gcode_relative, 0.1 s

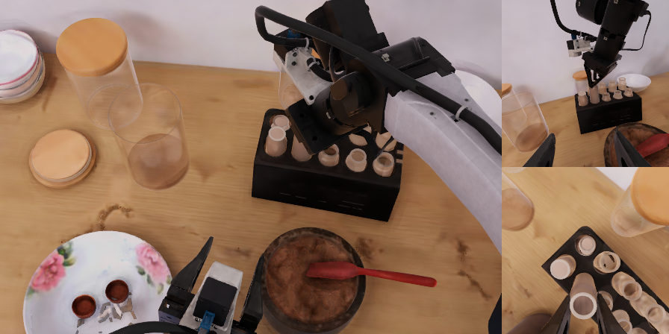R 444 -94 152, 39 19 -90, 44 -90 0, 23. L 260 30 197, 88 -47 1, -47 -87 -13, 54. Camera 41 42 799, 48 -7 -88, -14 -99 0

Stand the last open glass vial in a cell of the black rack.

T1 G91 G1 X0.1 Y0.0 Z-10.1 A0.0 B0.0 C0.0 S9.6
